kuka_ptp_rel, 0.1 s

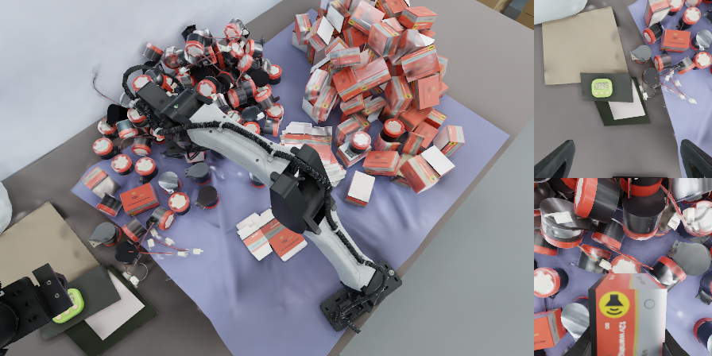R joints 22 134 131 -67 14 40, 508 -66 132, 40 -9 -91, -33 -94 -5, 41. L joints 13 77 97 -83 5 12, 278 279 299, 46 1 -89, 0 -100 -2, 94. Camera 54 0 800, 37 -23 -90, -53 -85 0

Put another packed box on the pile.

R: GRIP(35.0)
